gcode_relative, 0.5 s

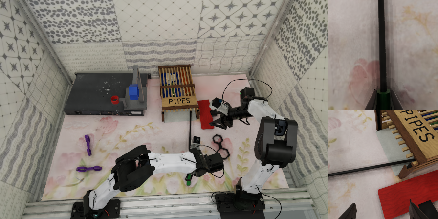R 360 -241 107, 24 72 -65, 95 -32 -2, 67. L 190 -115 21, 52 3 -85, -17 -98 -14, 17. Camera -138 5 928, 57 -1 -82, -5 -100 -2

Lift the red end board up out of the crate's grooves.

T1 G91 G1 X0.0 Y0.0 Z0.0 A0.0 B0.0 C0.0 S67.7
T2 G91 G1 X-0.1 Y-0.1 Z0.3 A0.0 B0.0 C0.0 S0.0
